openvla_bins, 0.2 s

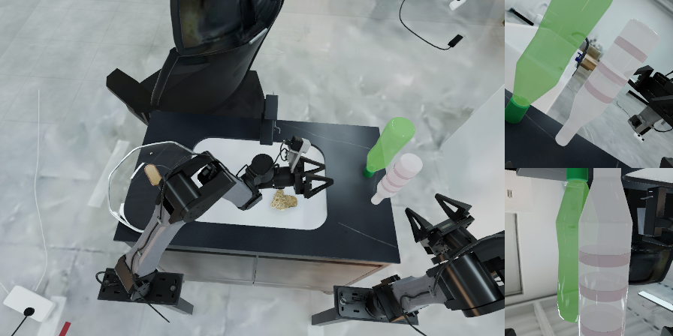R 438 97 768, -40 -68 62, -91 36 -21, 91. L 199 16 839, 100 -8 -2, 2 43 -90, 91. Camera 864, 2 -49 -87

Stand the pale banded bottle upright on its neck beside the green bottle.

128 130 126 128 129 130 255 128 128 128 128 128 128 254
